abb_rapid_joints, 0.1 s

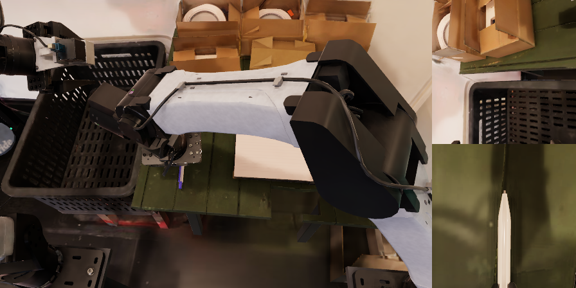R joints 68 132 106 -58 19 62, 229 100 21, 33 -4 -94, 7 -100 7, 7. L joints 13 74 52 -34 41 99, 327 271 164, 55 -54 -63, -77 -5 -63, 64. Camera -65 -11 550, 52 7 -85, 8 -100 -4
T_ROB_R: MoveAbsJ [67.7,132.5,105.7,-57.9,18.9,61.7], vmax, fine, tool0;
T_ROB_R: g_MoveTo 7.3;
T_ROB_L: MoveAbsJ [12.9,74.4,52.4,-34.4,41.0,98.9], vmax, fine, tool0;
T_ROB_L: g_MoveTo 63.6;

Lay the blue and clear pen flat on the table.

T_ROB_R: MoveAbsJ [68.0,132.9,106.1,-55.3,17.8,61.2], vmax, fine, tool0;
T_ROB_R: g_MoveTo 3.7;
T_ROB_L: g_MoveTo 64.1;
